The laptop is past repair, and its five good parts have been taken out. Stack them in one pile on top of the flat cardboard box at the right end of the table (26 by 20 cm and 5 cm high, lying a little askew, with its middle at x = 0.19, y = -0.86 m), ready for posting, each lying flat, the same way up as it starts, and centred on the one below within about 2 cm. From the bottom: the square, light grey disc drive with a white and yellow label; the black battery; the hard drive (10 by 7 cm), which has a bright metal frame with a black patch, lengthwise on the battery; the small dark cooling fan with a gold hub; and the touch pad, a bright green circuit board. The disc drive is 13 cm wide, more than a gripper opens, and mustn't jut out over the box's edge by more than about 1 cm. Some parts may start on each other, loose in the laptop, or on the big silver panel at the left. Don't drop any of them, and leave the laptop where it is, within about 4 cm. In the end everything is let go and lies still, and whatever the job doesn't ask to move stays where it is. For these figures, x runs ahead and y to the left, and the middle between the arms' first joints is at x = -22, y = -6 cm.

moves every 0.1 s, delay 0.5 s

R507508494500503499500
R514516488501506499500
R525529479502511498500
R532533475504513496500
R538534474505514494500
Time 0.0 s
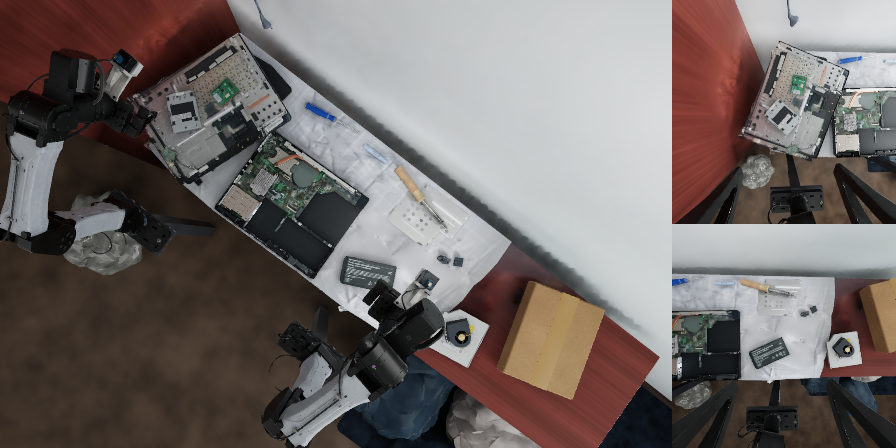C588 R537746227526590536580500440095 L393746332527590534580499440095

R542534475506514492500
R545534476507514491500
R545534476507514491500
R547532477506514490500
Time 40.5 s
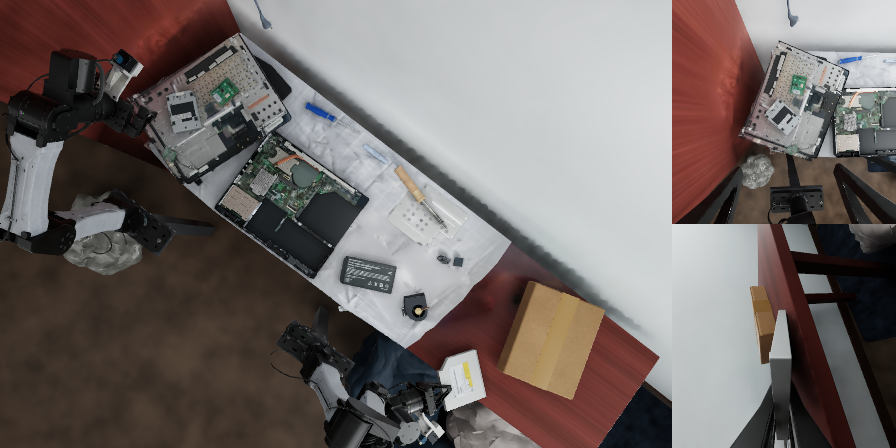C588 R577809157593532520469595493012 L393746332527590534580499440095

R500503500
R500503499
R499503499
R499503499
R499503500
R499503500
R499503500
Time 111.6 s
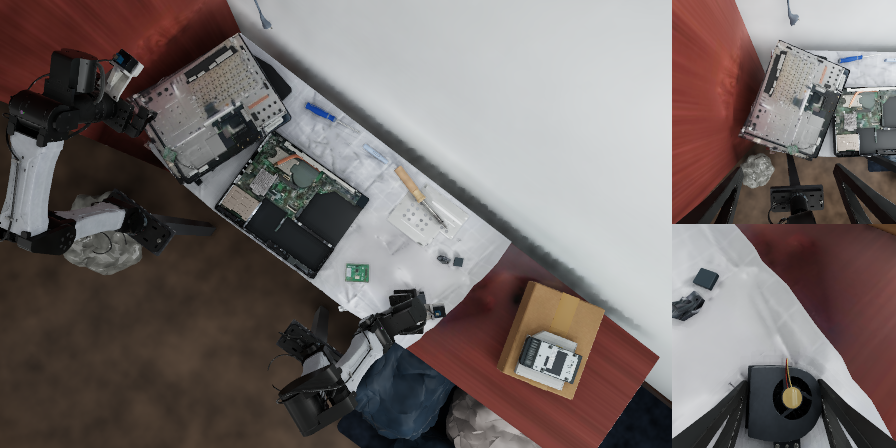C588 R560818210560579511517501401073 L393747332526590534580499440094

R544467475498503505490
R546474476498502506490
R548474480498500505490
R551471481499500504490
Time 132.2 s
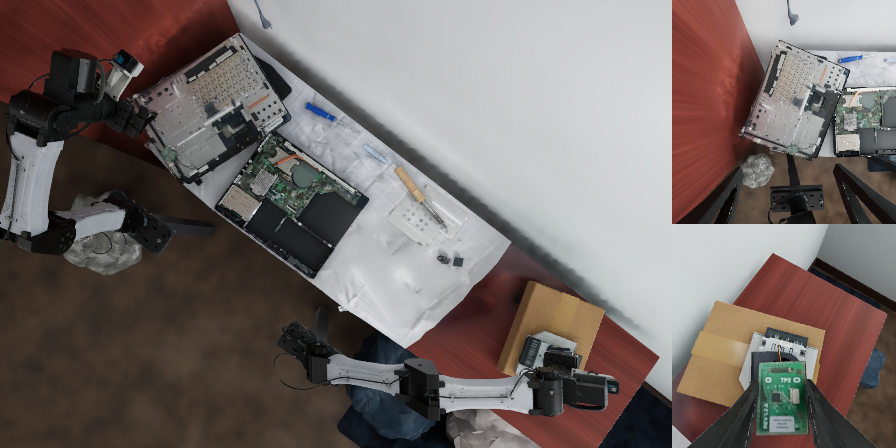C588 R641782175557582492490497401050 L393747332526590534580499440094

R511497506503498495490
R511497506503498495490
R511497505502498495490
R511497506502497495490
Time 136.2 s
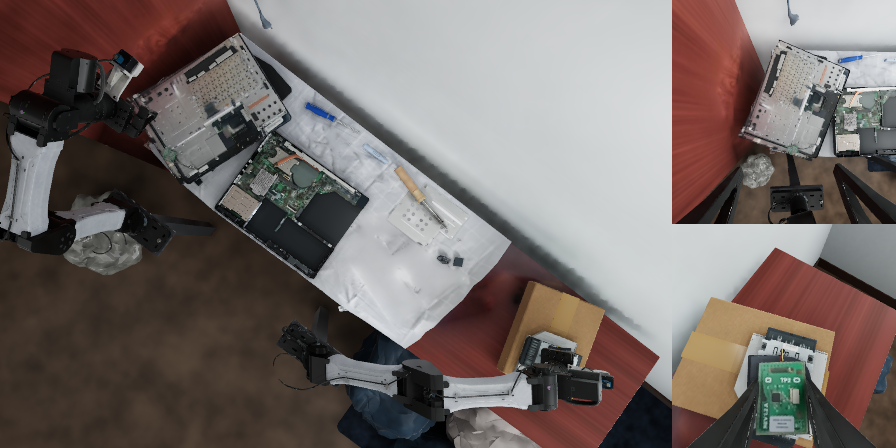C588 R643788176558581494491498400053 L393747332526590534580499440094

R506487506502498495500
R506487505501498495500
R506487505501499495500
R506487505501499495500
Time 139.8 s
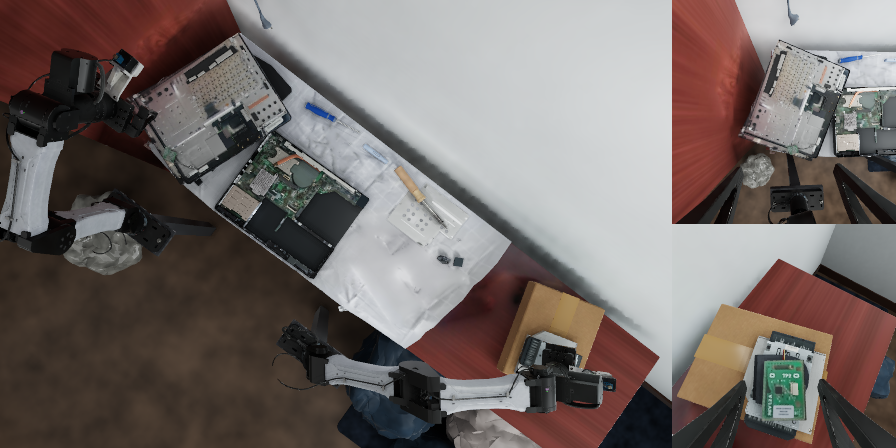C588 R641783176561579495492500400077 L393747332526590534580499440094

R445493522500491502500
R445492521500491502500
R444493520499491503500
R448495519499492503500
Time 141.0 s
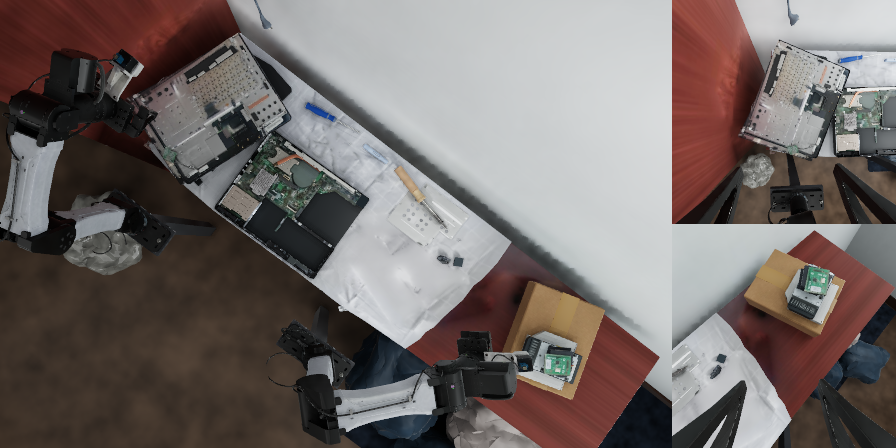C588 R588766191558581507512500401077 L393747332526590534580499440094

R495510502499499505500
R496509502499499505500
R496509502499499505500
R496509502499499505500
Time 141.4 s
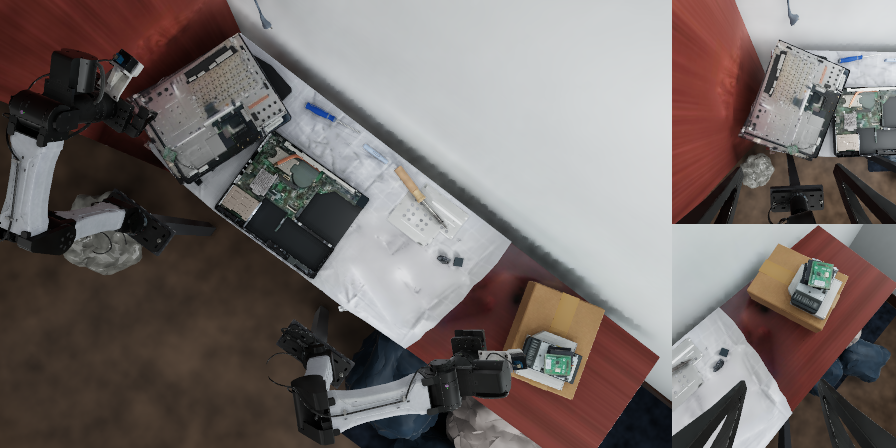C588 R586767192556582507513500401077 L393747332526590534580499440094

R496509502499499504500
R496509502499499504500
R497508502499499504500
R497508502499499504500
R498508502499499504500
R498507502499499503500
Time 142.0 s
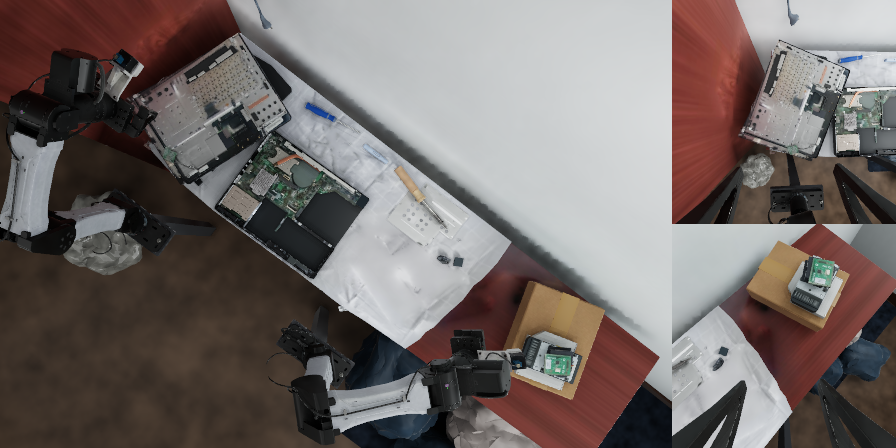C588 R585767192556583507513500401077 L393747332526590534580499440094

R498507501499499503500
R499507501499499503500
R499507501499499503500
R499507501499499503500
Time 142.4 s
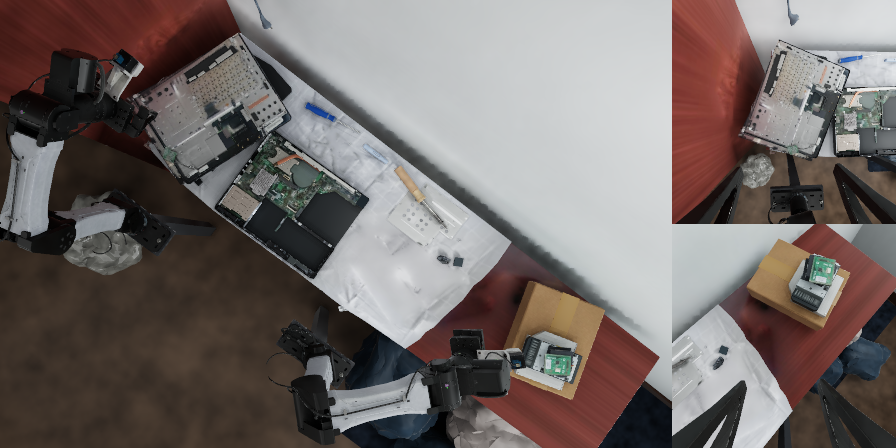C588 R585767192555583507514500401077 L393747332526590534580499440094

R499507501500499503500
R499507501500500503500
R499507501500500503500
R499507501499500503500
R499507501499500503500
R499507501499500503500
R499507501499500503500
R499507501499500503500
R499507501
R499506500
R500505500
R501505500
R501505500
R501504500
R501504500
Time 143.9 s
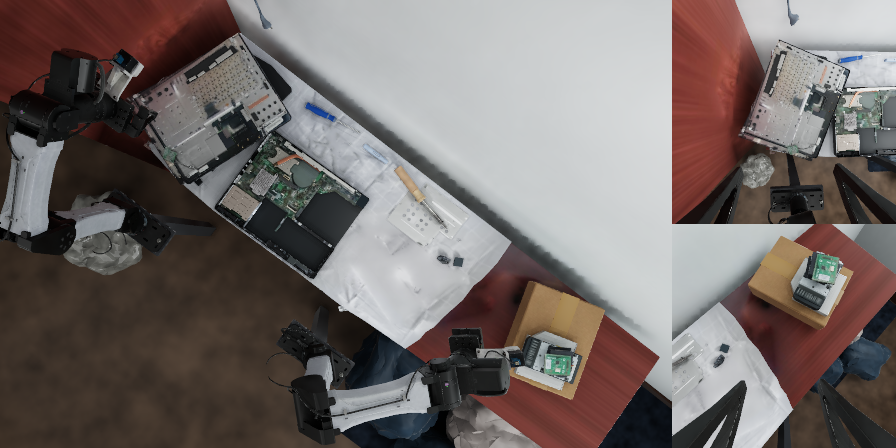C588 R584768193554584508515500401077 L393747332526590534580499440094

R501504500
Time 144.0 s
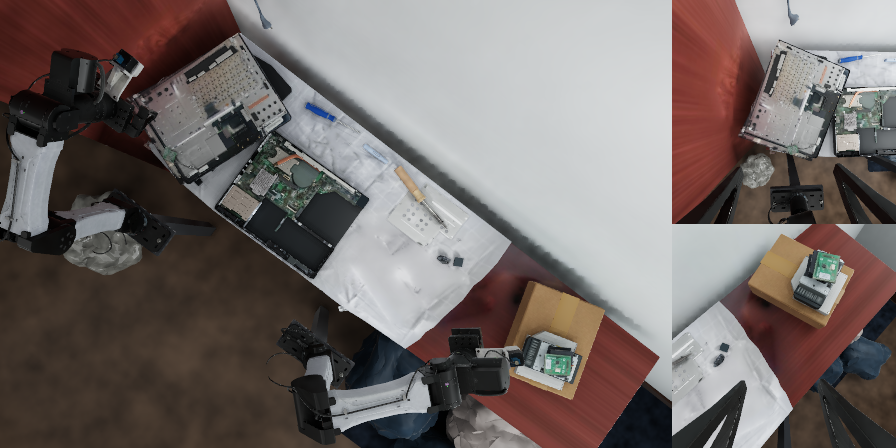C588 R584768193554584508515500401077 L393747332526590534580499440094

done
